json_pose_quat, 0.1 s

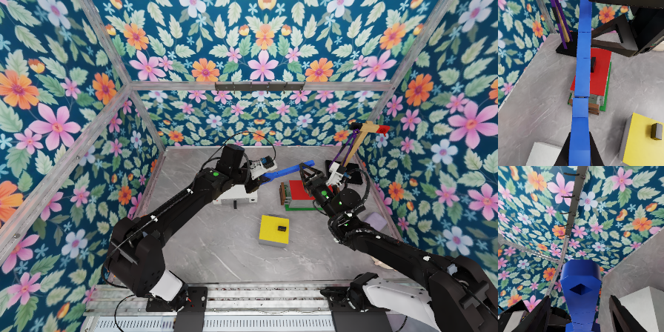R 361 -133 288, 88 45 11, 26 -27 -93, 56. L 352 -4 249, 31 -81 -51, -95 -25 -18, 13. Camera -44 63 804, 63 0 -77, 0 -100 0
{"right": {"position": [0.361, -0.133, 0.288], "rotation": [0.556, -0.622, 0.238, -0.498], "gripper": 0.056}, "left": {"position": [0.352, -0.004, 0.249], "rotation": [0.238, 0.660, -0.563, 0.436], "gripper": 0.013}}

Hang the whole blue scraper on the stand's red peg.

{"right": {"position": [0.369, -0.128, 0.286], "rotation": [0.557, -0.622, 0.235, -0.497], "gripper": 0.057}, "left": {"rotation": [0.238, 0.660, -0.563, 0.437], "gripper": 0.000}}
